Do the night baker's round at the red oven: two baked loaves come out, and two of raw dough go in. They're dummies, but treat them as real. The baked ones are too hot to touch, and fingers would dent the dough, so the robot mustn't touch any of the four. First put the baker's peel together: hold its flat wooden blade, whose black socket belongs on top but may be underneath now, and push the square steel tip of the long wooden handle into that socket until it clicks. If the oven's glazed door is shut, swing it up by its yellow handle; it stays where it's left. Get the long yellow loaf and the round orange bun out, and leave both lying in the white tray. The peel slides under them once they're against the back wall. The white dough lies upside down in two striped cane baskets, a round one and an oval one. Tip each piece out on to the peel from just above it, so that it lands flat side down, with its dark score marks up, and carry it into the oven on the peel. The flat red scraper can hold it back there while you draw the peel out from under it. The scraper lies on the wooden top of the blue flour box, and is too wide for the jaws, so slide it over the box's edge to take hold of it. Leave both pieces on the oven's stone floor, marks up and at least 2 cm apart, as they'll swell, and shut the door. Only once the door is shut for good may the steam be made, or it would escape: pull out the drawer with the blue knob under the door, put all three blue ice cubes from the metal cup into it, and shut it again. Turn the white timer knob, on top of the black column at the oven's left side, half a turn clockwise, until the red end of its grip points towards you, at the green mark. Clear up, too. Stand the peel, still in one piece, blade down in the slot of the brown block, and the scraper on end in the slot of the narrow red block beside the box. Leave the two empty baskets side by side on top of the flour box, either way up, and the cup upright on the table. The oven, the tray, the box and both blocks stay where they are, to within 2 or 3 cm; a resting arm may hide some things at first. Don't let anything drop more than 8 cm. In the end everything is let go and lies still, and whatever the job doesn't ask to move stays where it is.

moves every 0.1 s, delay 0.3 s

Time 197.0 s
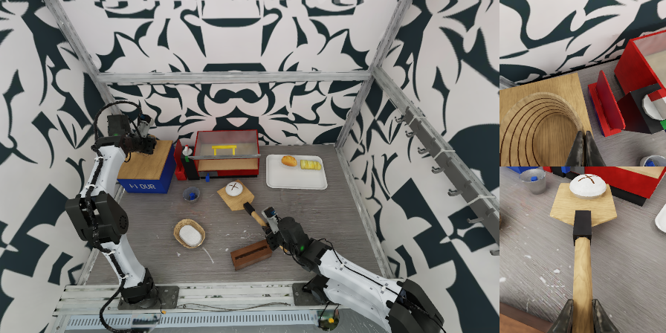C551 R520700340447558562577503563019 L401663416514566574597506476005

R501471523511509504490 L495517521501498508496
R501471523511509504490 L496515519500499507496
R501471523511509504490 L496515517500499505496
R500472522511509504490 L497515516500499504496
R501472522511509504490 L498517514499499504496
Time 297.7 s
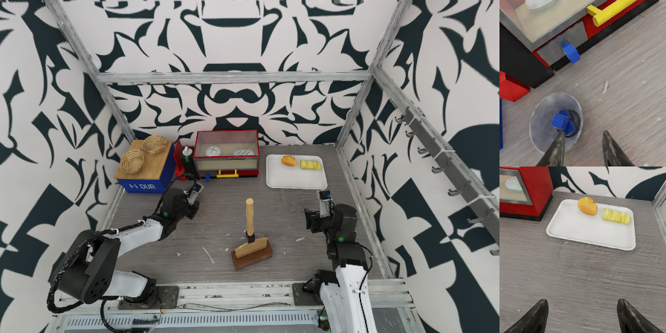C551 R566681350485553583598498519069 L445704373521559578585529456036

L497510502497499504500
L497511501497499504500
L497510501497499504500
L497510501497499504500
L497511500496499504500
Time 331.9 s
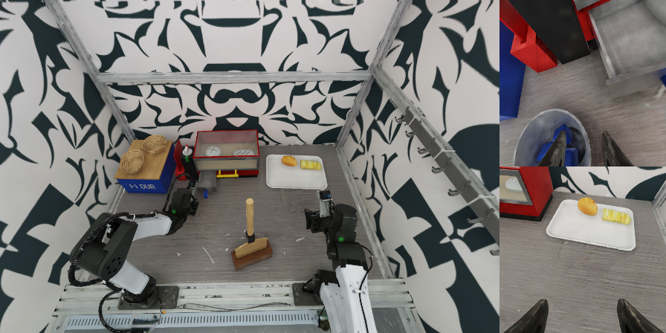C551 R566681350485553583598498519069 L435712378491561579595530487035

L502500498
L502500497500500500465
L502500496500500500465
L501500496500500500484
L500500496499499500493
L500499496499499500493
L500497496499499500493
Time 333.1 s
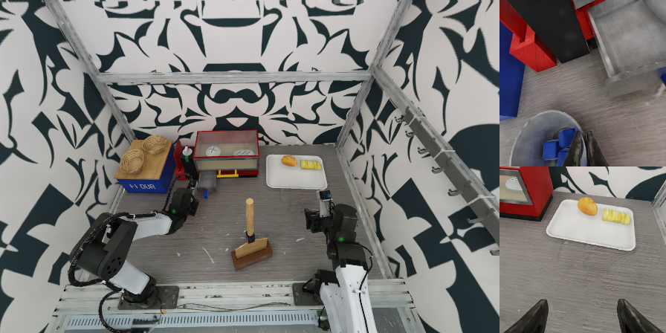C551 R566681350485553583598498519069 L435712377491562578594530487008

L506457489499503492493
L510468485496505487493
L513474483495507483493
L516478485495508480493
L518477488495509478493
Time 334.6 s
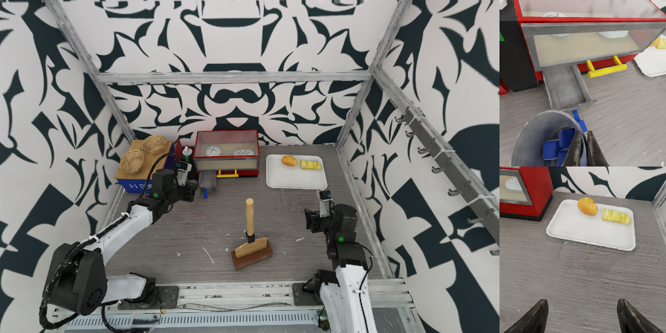C551 R566681350485553583598498519069 L450684377542557571591474468008

L527476518503508479493
L523478515504507482493
L520478513505506485493
L517480513505506487493
L515481511504505489493
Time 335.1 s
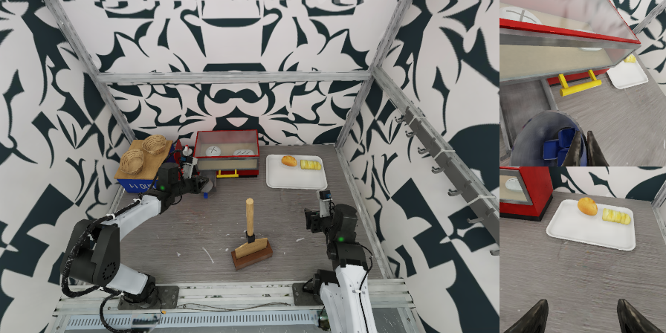C551 R566681350485553583598498519069 L460684384561547564578450462008

L513481509504505490493
L510482506504504492493
L510484506504504493493
L510486506504504493493
L510486507504504493493
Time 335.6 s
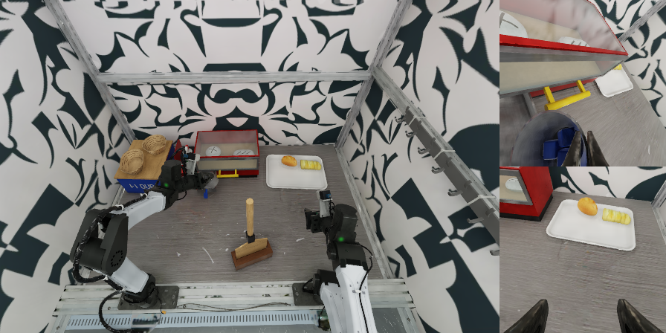C551 R566681350485553583598498519069 L464683389568540562571442459008

L508486505503503494493
L507485503504503495493
L506484501504503496493
L505486501504503496493
L505487500503502497493
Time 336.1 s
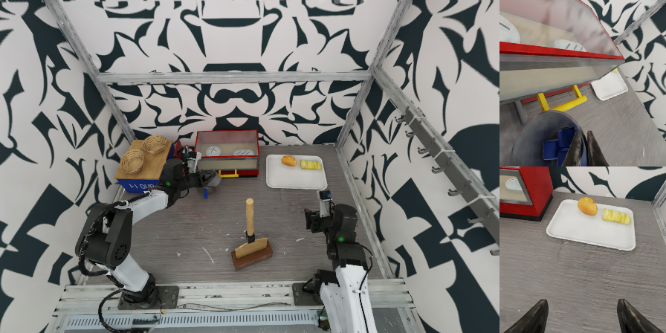C551 R566681350485553583598498519069 L466683391571536561567439459008

L504488500503502497493
L504488500503502498493
L504488500504502498493
L504488500504502498493
L504488500504502498493
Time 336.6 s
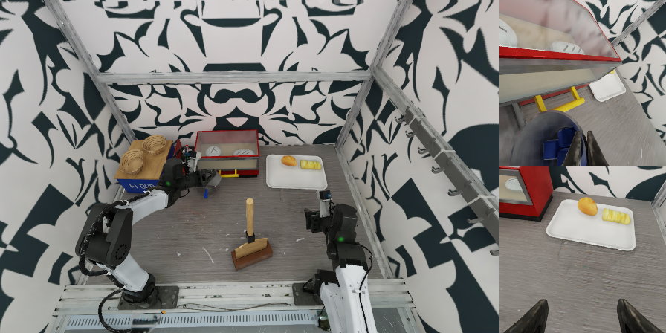C551 R566681350485553583598498519069 L466682391571535561566438458008

L504488500504502498493
L504488500503502498493
L504489500503502498493
L503491500502502498493
L503493499
L502493499
L502494499
L502494500
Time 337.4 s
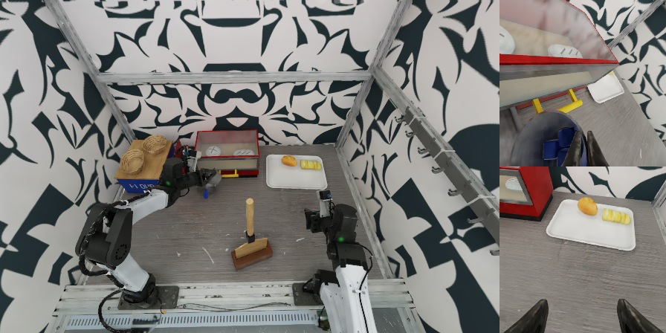C551 R566681350485553583598498519069 L467681391572534561565438456008

L502494500
L502494500
L502494500
L502494500
L501495499
L501496499
L501496499
L501496499
L501496499
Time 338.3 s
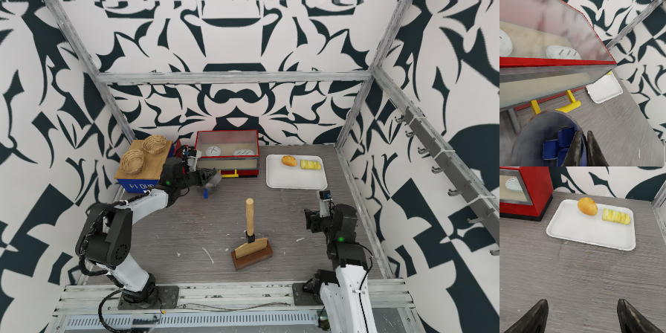C551 R566681350485553583598498519069 L467680391573533560565438456008

L501496499
L501496499
L501497499
L500497500
L500497500
L500497500
L500498500
L500498500
L500498500
L500498500
L500498500
L500498500
L500498500
L499499500500500498493
L498500501500500496493
L496502502498500492493
L493507503496500489493
L491516503493500486493
L491524502490501484493
L491528500488501482493
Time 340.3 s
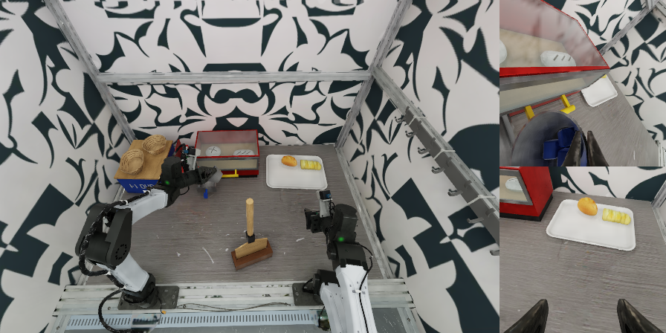C551 R566681350485553583598498519069 L467677392575527560561435454008

L491523500489501481493
L492517500491500482493
L493514500492500482493
L493512500491497485493
L493512500490495487493
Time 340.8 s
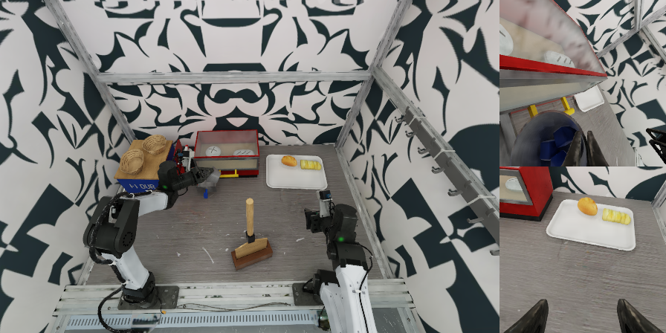C551 R566681350485553583598498519069 L463681394579516559546421460008

L493511501489493490493
L492512503489491491493
L491516504487489493493
L491518504487488493493
L491518505486488494493
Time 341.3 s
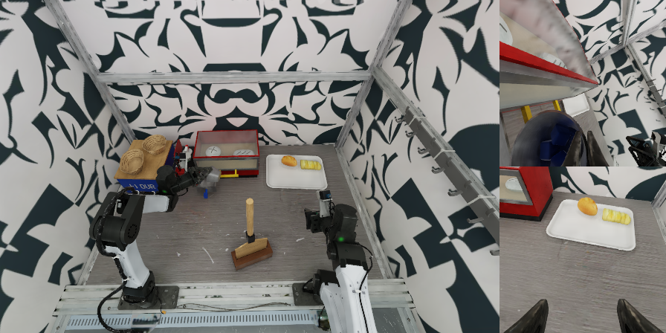C551 R566681350485553583598498519069 L462680395580505560532412465008

L491516505487488494493
L492514505487488494493
L493514503487488494493
L493513502487488493493
L492512502488487493493
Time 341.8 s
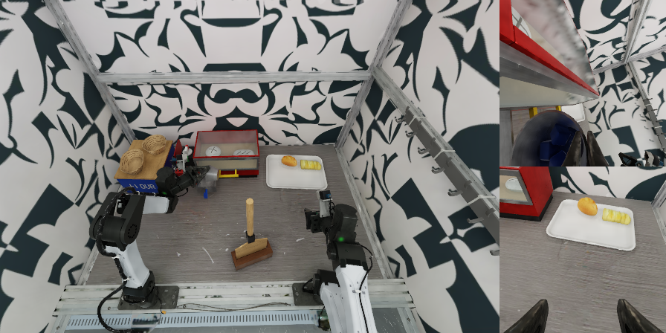C551 R566681350485553583598498519069 L459681398573505568527406478008

L491510502488487494493
L491508502489488494493
L492507501490489495493
L493509500491491496493
L494512498492493498493
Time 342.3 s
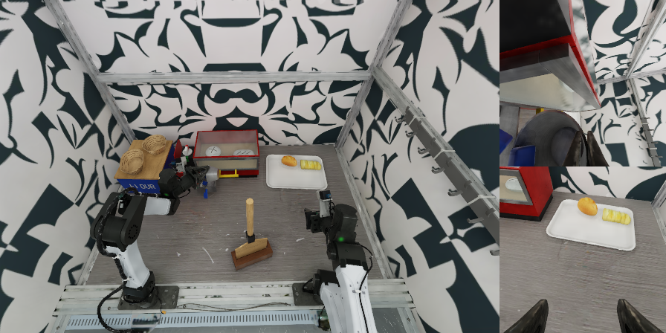C551 R566681350485553583598498519069 L458683399566507575521403491008

L495513497493495499493
L495512496494496500493
L496512496494496501493
L496512495495496501493
L497512495495497501493
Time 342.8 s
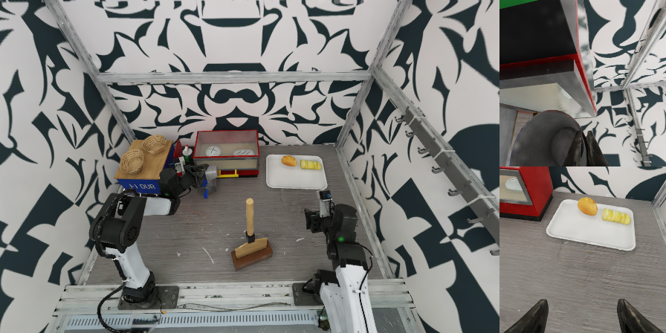C551 R566681350485553583598498519069 L457682401561507579516401496008

L497511495495497501493
L497511495495497501493
L497511495495497501493
L497511495496497501493
L497511495496497501493
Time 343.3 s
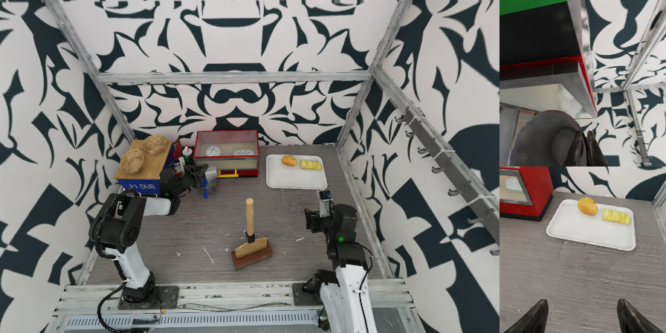C551 R566681350485553583598498519069 L456682401561508579516401497008

L498511495496497501493
L498511495496497501493
L498511495496498501493
L497511495496498501493
L497511495496498501493
L497511495496498501493
L497511495496498501493
L497511495496498501493
L497509496496498501493
L498505498497498500493
L499502500
hold
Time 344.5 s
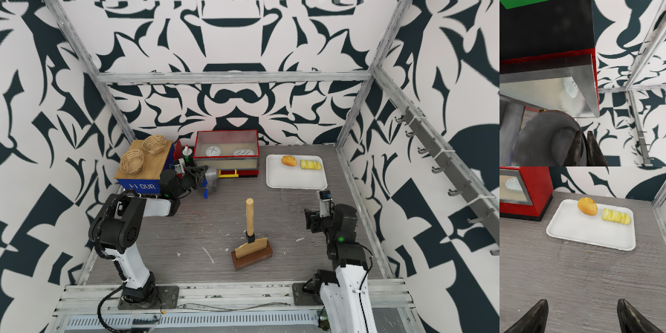C551 R566681350485553583598498519069 L456684400560510579517401500008

hold
hold
hold
hold
hold
hold
